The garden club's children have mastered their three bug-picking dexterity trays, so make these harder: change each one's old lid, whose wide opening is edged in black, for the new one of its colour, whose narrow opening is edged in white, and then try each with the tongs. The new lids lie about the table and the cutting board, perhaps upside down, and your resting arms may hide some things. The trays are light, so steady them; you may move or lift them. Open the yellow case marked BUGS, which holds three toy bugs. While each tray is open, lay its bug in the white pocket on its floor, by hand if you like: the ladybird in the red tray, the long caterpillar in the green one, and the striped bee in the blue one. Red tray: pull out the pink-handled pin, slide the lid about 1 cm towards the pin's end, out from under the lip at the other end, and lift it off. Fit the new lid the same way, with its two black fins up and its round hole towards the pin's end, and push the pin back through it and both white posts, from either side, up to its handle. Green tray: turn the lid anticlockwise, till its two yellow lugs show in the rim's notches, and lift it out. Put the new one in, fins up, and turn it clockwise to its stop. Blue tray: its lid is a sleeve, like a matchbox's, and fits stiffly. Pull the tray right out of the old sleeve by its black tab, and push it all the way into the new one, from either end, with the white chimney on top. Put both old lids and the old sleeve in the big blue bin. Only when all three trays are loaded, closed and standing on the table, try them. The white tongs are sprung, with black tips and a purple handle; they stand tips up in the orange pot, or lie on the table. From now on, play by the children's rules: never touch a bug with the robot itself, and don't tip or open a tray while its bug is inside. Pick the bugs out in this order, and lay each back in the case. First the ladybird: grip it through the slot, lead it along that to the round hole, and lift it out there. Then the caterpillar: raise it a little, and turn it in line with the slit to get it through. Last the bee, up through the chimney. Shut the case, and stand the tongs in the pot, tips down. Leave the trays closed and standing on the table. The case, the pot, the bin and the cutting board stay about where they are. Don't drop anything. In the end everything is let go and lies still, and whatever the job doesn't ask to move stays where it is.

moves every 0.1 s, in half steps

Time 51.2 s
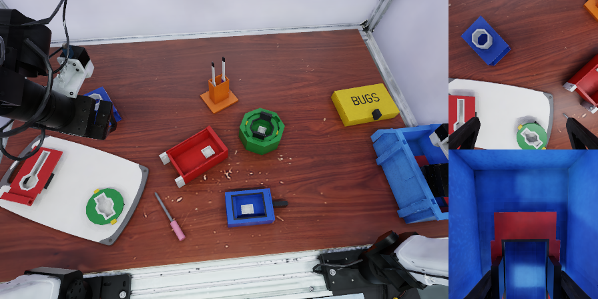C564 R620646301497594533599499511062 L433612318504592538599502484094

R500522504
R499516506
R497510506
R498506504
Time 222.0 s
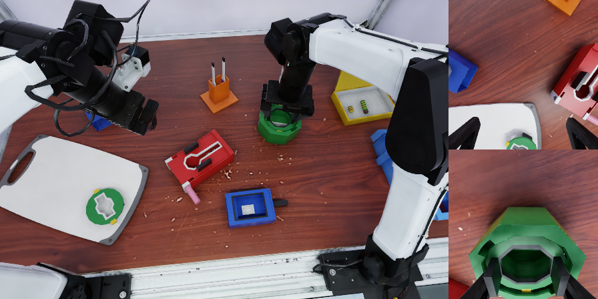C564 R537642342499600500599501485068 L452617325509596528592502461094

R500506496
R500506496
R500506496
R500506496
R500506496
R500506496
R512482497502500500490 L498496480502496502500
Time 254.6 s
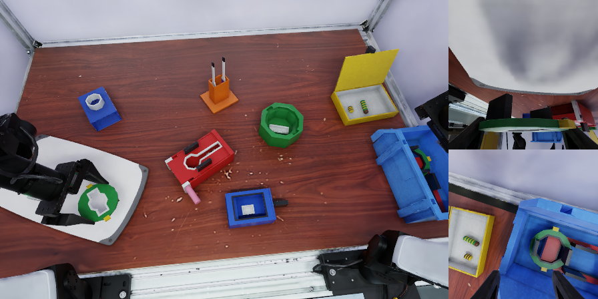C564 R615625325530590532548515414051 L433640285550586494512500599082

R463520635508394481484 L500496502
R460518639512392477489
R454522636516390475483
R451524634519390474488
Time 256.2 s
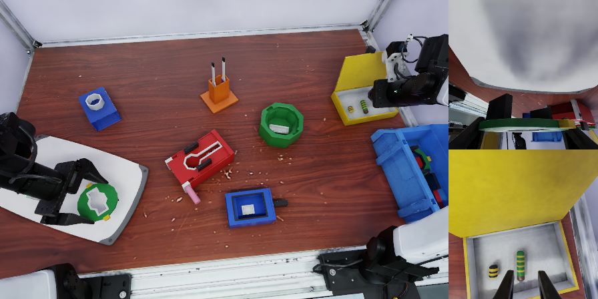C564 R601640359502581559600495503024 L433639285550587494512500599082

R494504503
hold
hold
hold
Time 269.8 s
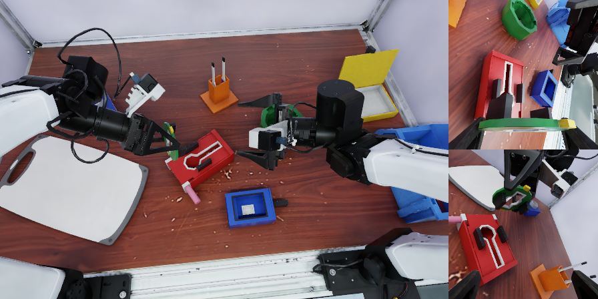C564 R507617317405525520499435576095 L474623314584554500542434438082

R482452476524486518500 L582456528596564465490
R495470485515492512500 L580454522596562463490
R497482488509494509500 L579454518596560461490
R499486488507496507500 L569458515588552462490
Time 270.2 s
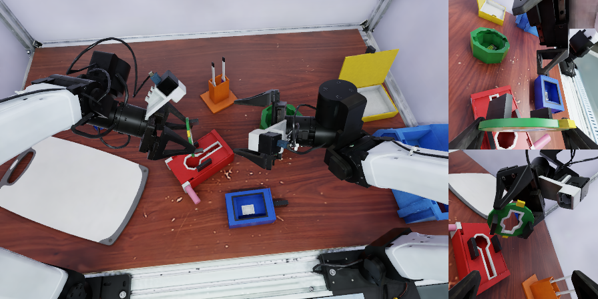C564 R506614317404520519500430572095 L485620314590543493512461409082

R499488488507496507500 L561460512580546464490
R499492488506496505500 L541466512557532471490
R499490490504496504500 L527472515538520478490
R499492494 L517476516526512484490
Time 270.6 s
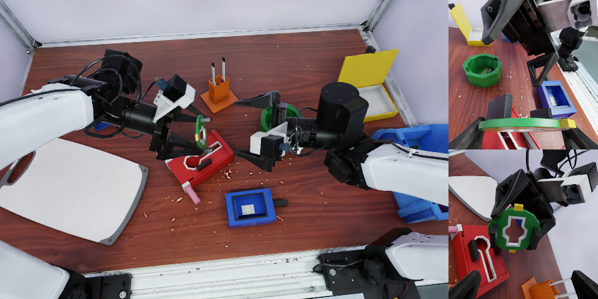C564 R505613315403517518500429570095 L490617314593536489495483402082

R500494496 L513480513517508488490
R500496498 L511482513513506489490
L511484513511506489490
L509486511509504491490
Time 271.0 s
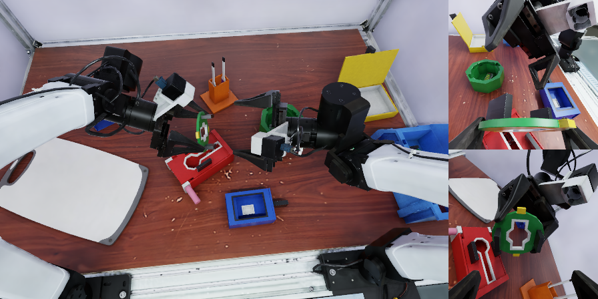C564 R505612315403516517500428570095 L491616316594534489493488401082

L508492505507504495490
L504496502
hold
hold
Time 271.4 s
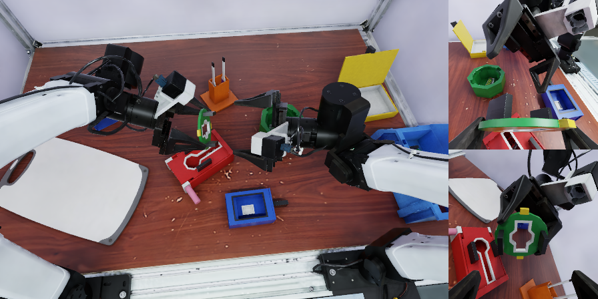C564 R505612315403516517500428570095 L492615316594532489491491401082

hold
hold
R482504500494496499500
R466506501490492501500
R465506505490494501500
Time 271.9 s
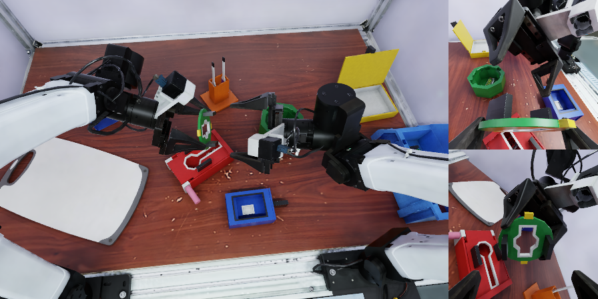C564 R503613314402517514498431572095 L492615316594532489491491401082

R467502511492494501500
R469496513494496501500
R467492513496496504500
R471496513496496502500
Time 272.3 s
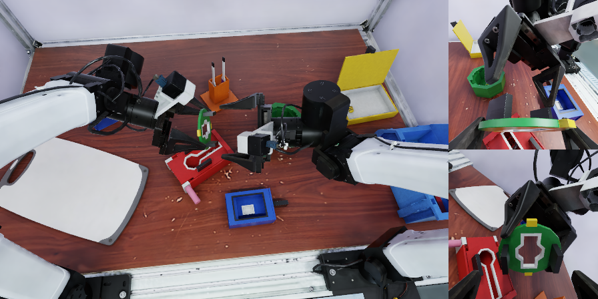C564 R498614313402518510495434575095 L492615316594532489491491401082

R481498512
R481496514500498502500
R481498512500498502500
R477500512498496502500
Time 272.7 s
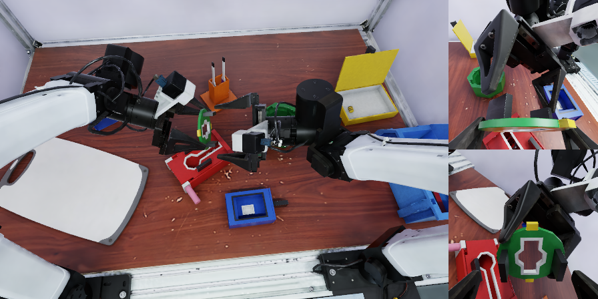C564 R496615314402518508494436576095 L492615316594532488491491401082

R477498512
R481494512
R487492511
R491494511
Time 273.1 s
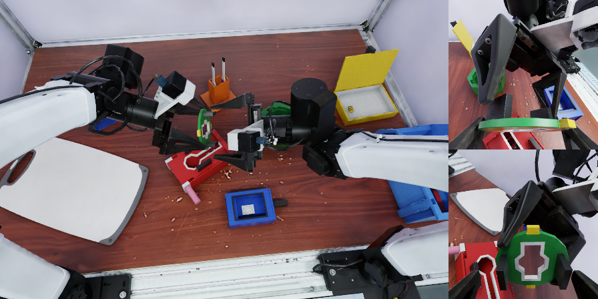C564 R495615314402518506493437577095 L492615316594532488491491401082

R493494511
R493494511
R493494511
R493496509
R495498506
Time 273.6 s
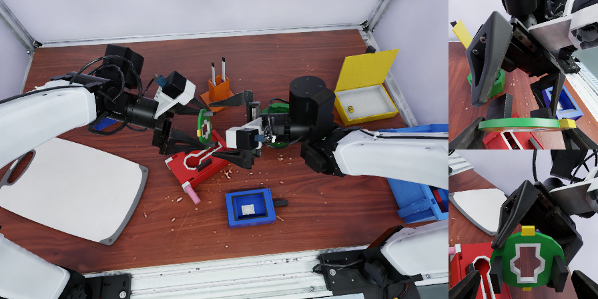C564 R494614315402517507494436577095 L492615316594532488491491401082

hold
hold
hold
R500500500500500498466
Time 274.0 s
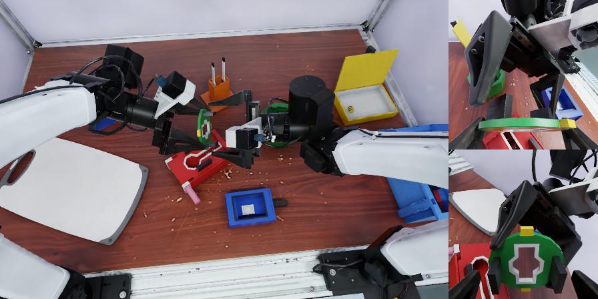C564 R493614315402517507494436576087 L492615316594532488491491401082

R500500500498500498466
R500502500498500498482
R500502500498500498492
R502502500498500498493
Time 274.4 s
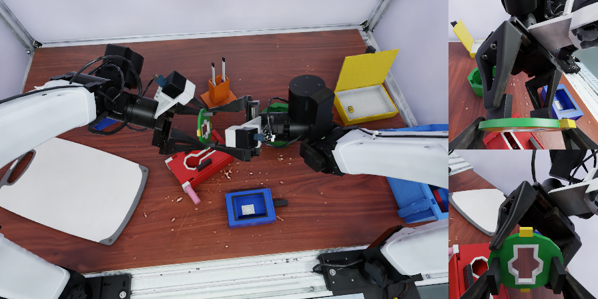C564 R493614315402517507494435576068 L492615316594532489491491401082

R502502498498500498493
hold
hold
hold
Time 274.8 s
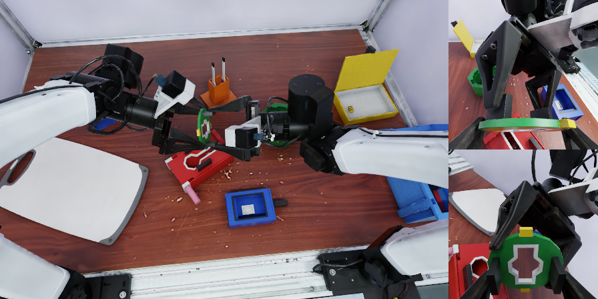C564 R493614316402517507494436576068 L492615316594532489491491401082

hold
hold
hold
hold
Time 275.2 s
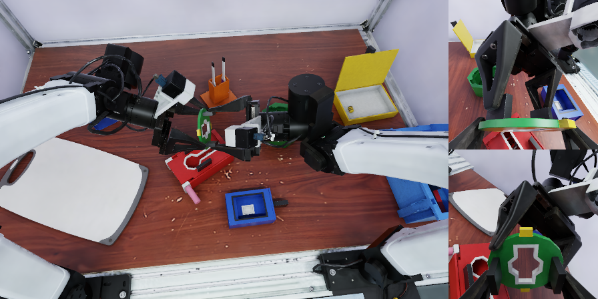C564 R493614315402518507494436576068 L492615316594532489491490401082

hold
hold
L500500500500500500514
L498500500500500500514
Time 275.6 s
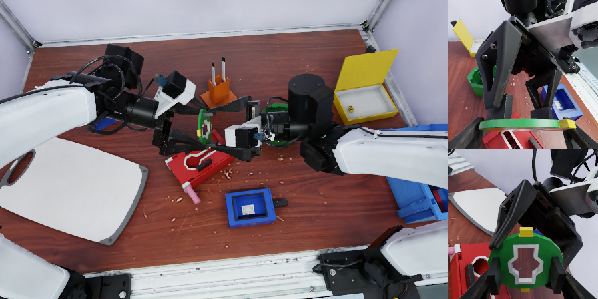C564 R494614315402519506493437577068 L492615316594532489491490401089

L498500500500500500510
R500496502
R498494502506500505490
R498494502504500504490
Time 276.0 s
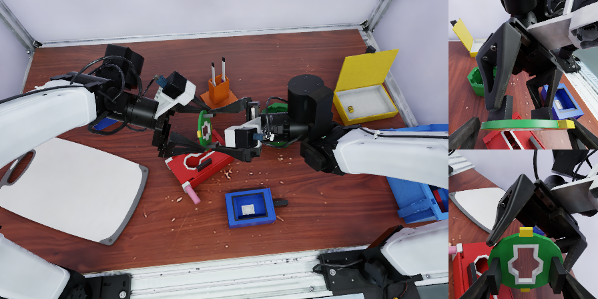C564 R494615315402519506493437577068 L492615316594532489491491401094

R500494502 L488496503
L474492503498498500500
L461486506
L451482505
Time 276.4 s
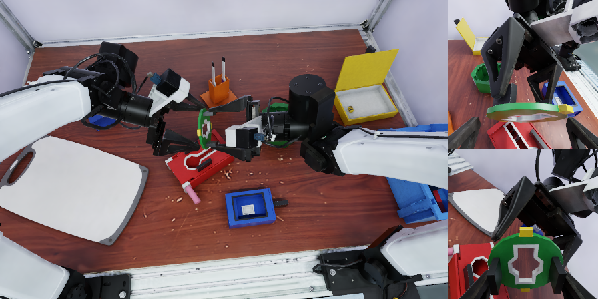C564 R493614315402517507494436576068 L488614318594534490493491401094

R500504500 L436478502
R500506500 L424474495
R500506500 L443478488494504495500
R500506500 L472484477492504495500
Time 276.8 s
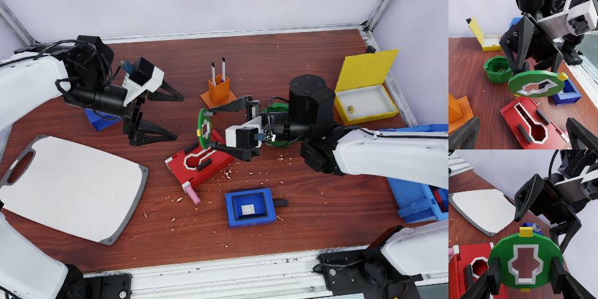C564 R493614315402517507494436576068 L477612321593536492494493400094

R500504500 L495490471493506493500
R500504500 L504490478493504493500
L503490486495502493500
L505490490495502493500
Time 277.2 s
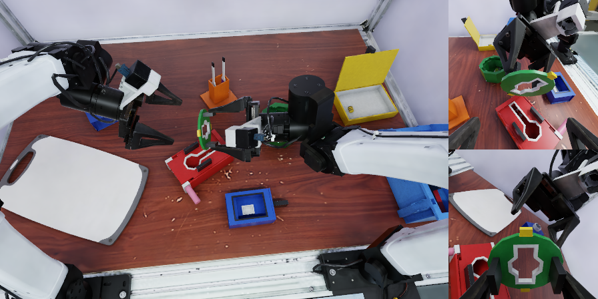C564 R493614315402517506494436577068 L476611319593535490493492401094

L505492492495500493500
L504494496496500496500
L502496498
hold
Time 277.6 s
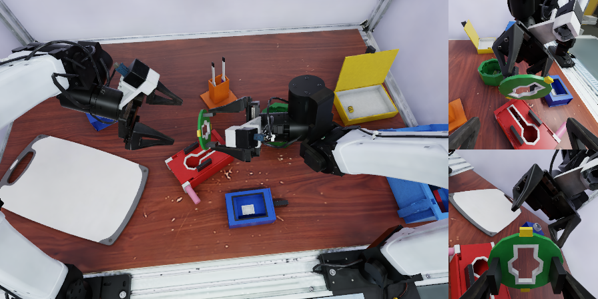C564 R493614315402517506494436577068 L477610318594532489492491401094

hold
hold
hold
R501490514494504495490
R501480530489510493490
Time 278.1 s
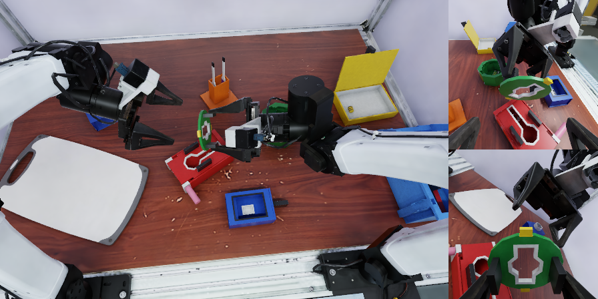C564 R493615315402519506493438578068 L477610318594532489492490401094

R501480554477520486490
R501476576468530481490
R511494594453544471490 L506506497490498521500
R522516601439552462490 L515510493480494542500
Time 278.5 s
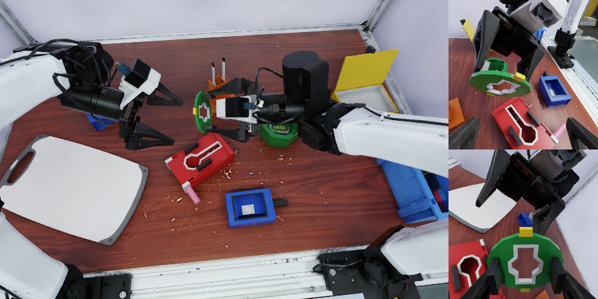C564 R493610326405528514498450587068 L478611317593535488492486401094

R537544596430558455490 L517514494476488562500
R552564587425562448490 L512514497478480576500
R570574569425564444490 L506516505488468581500
R581572556427564443490 L503520510496460586500
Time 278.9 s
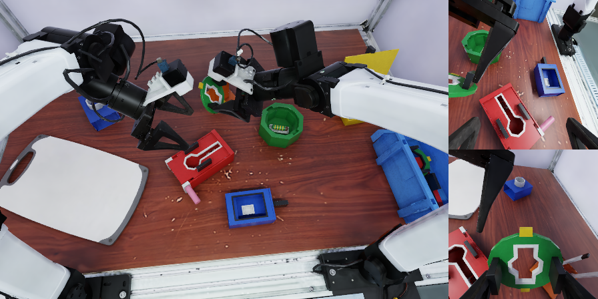C564 R497616340420554525517479596068 L483613314578561485503473404094

R595568537429564441490 L502526518506450583500
R604564524432564439490 L505524533518442580500
R618560508434564435490 L508522539531434569500
R625554494436564433490 L510518545542426560500
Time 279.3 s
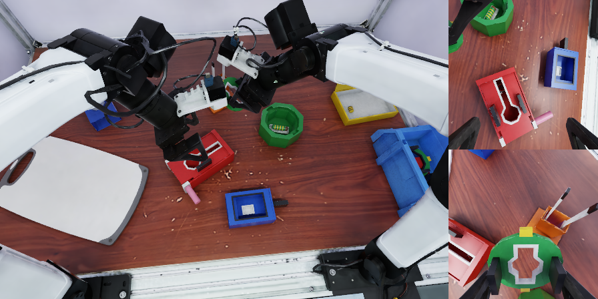C564 R510623346446580525543501590068 L489619311550586498529482406094

R637546477439562430490 L512520545552420547500
R642538466441560428490 L515518548559414536500
R635528457449552431490 L517514548565410518500
R627522452454544435490 L521504550570408505500
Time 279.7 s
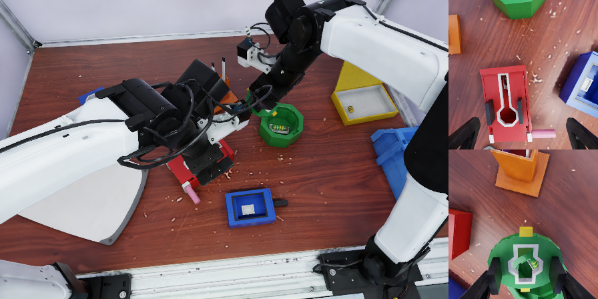C564 R526629345478597512567506574068 L494627308526593527556508417094

R603522454465532446490 L525492555573408489500
R584522460472524457490 L530480559577408477500
R557512471483514470490 L540472562578410467500
R538502482490508481490 L546472563576412459500
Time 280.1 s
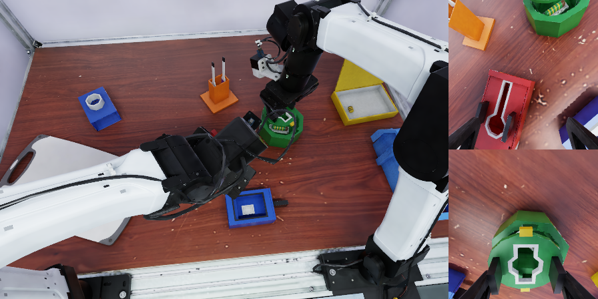C564 R535633341496600501576503565068 L501631309514581558580525446094

R525494490495504487490 L560476564573416455500
R521492494497502490490 L566474563571418449500
R519492494497500492490 L584468565572424443500
R517492494497500492490 L602454566577428437500
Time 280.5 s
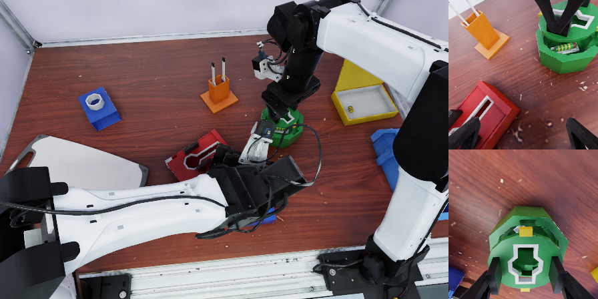C564 R537633340498600500577502564068 L514636313504562579596521479094

R515492495499500494490 L599454560570438439500
R508494499 L583460550564444444500
R504496500 L562468540557452451500
L553474535550458457500
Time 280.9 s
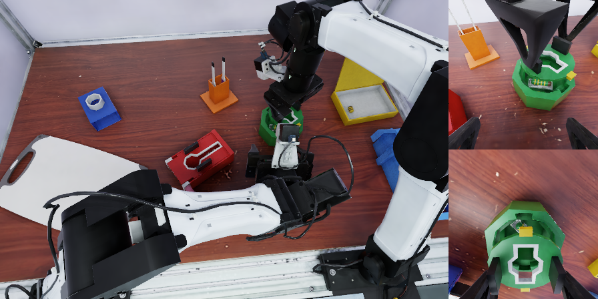C564 R538632340500600499577500564068 L531637319498542591600500502094

L546484527546464462500
L544490522544466466500
L544496518541468468500
L543502516541468468500
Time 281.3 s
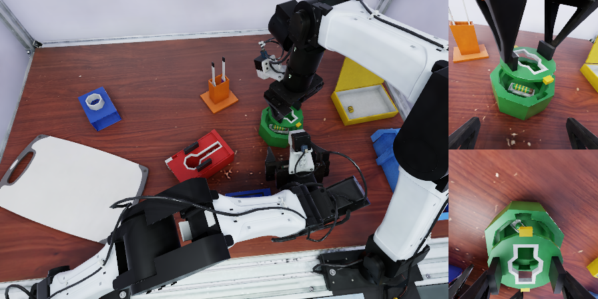C564 R538632340500600500577500564068 L541641321493530595598484512094

L521492512534474477500
L499482508528480485500
L485470507521484492500
L487466507519486492500
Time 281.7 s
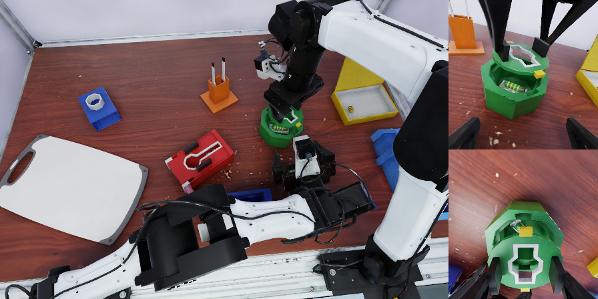C564 R538632340500600500577500564068 L544644322491524597596478515094

L485472507517486496500
L487472507517488496500
L487476505515488495500
L489482505510492497500
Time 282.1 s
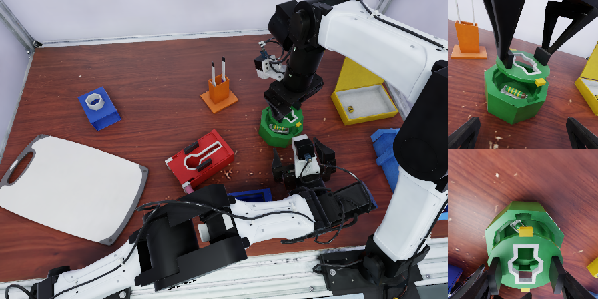C564 R538632340500600500577500564068 L543641322488520597595475517094

L492490503506494501500
L496494502
hold
hold
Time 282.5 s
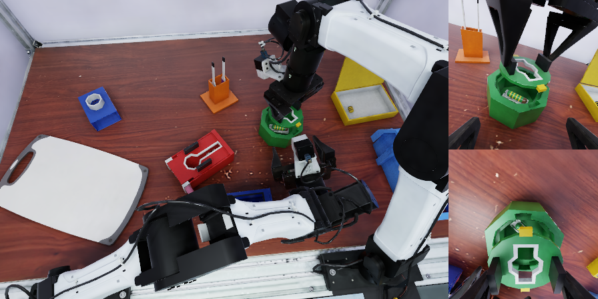C564 R538632340500600500577500564068 L542639323486517598595474518094

hold
L500504502
L500504502
L500504500
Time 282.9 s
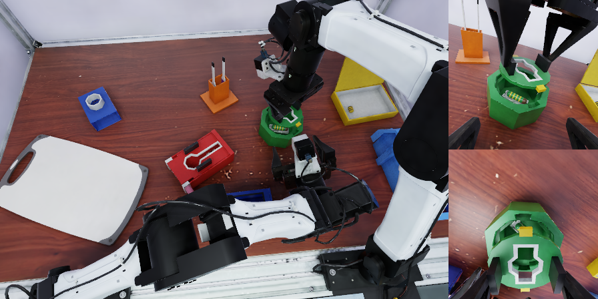C564 R538632340500600500577500564068 L542639323486517597595474519094

L500504500
L502504500
L502504500
L502504500
L502504500
L502504500
R496516498500496500490 L497518514497500508500
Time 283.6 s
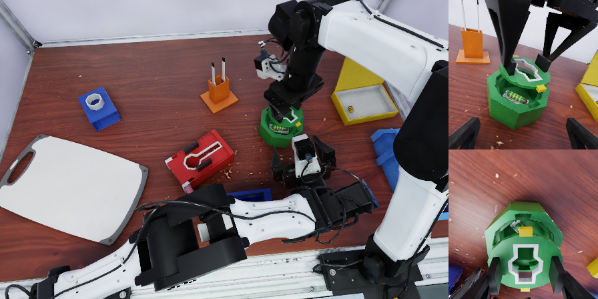C564 R538632340500600500577500564068 L542639323485517597595475519094

R492526497502494500490 L493530525496498516500
R492532495502494500490 L491532529496498518500
R494528495 L491528535496498522500
R494520499 L493516533496498522500
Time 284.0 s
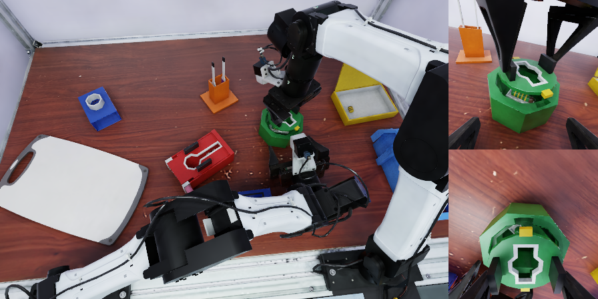C564 R538636340500600500576500565068 L541645326482518597597484520094

R494516501 L497508530496500520500
R496514500 L498504524496500518500
R496512498 L498504518497500514500
R496510496 L498506518497500512500
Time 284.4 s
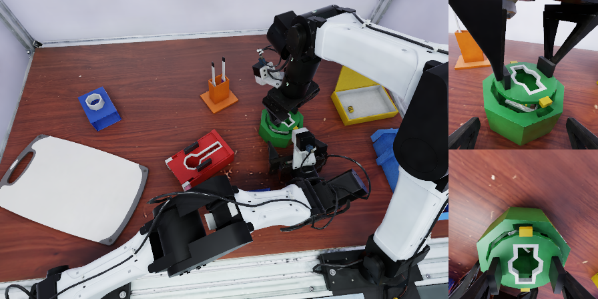C564 R538638341500600502576499565068 L541646329481517597597491521094

R497506494 L496508518497500514500
R497506494 L494510520496500516500
R499506492 L494508518497500514500
R499504492 L497504514497500508500
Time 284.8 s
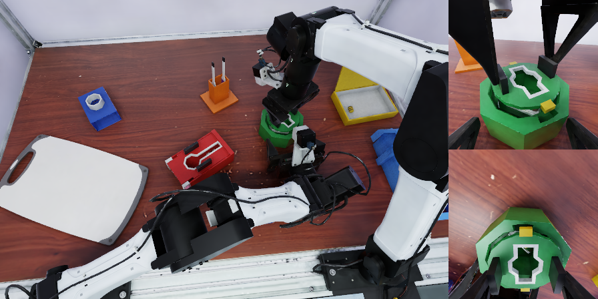C564 R538638341500600501576499565068 L540647331479518596598498522094

R499502494 L501500508
R496500498 L501498506
L500500504
L498502504
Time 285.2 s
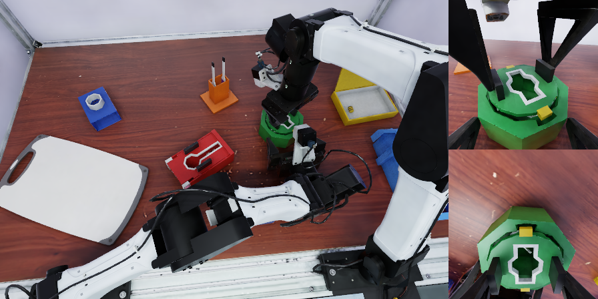C564 R538639340500600501576500565068 L540647332479518596598498521094

L498502504
L498502504
hold
hold
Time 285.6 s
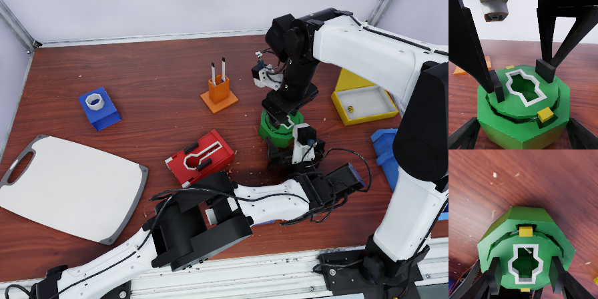C564 R538639340500600501576500565068 L540647332479518596598499521094

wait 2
R500502500
R500506498
R500510498
R500512498
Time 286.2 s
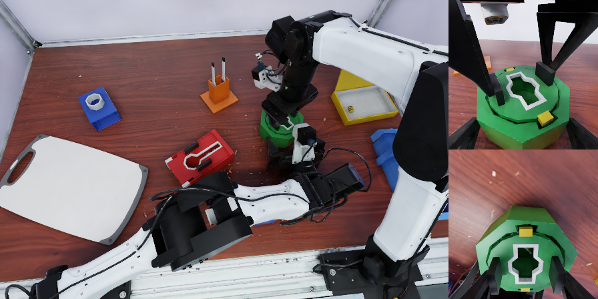C564 R538640340500600501576500565068 L540647333479518596598499521094

R500506500
hold
hold
hold
